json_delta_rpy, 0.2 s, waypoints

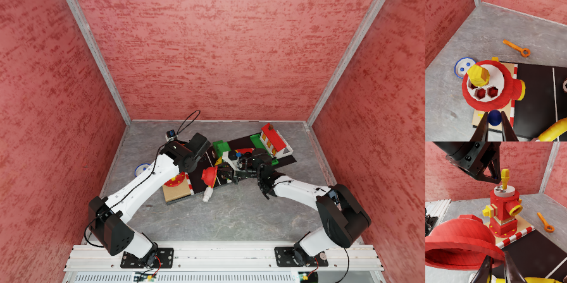R 290 29 200, 18 97 -18, 98 -18 0, 13. L 317 201 239, 59 39 -71, 48 -87 -8, 15. Camera -119 58 886, 63 -1 -78, -1 -100 1

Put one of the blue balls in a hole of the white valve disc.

{"right": {"position": {"x": 0.0, "y": 0.1, "z": 0.0}, "grip": 0.00}, "left": {"position": {"x": 7.1, "y": 3.8, "z": 4.8}, "rotation": {"roll": -2.5, "pitch": -5.0, "yaw": 0.9}, "grip": 0.10}}
